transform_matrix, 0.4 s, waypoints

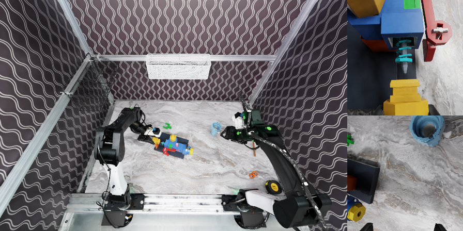R 284 -230 220, 42 32 -85, -6 -92 -38, 55. L 317 171 107, -20 -61 -77, -95 30 1, 36. Camera -104 45 890, 62 1 -79, 1 -100 0
right matrix: 0.907 -0.061 0.416 0.284 -0.210 -0.923 0.323 -0.230 0.365 -0.381 -0.850 0.220; gripper: 0.055
left matrix: -0.228 -0.954 -0.196 0.317 -0.734 0.301 -0.609 0.171 0.640 0.005 -0.768 0.107; gripper: 0.036

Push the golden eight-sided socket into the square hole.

right matrix: 0.907 -0.060 0.416 0.284 -0.209 -0.923 0.323 -0.230 0.365 -0.380 -0.850 0.220; gripper: 0.056
left matrix: -0.230 -0.954 -0.192 0.316 -0.728 0.300 -0.616 0.165 0.645 -0.002 -0.764 0.108; gripper: 0.000
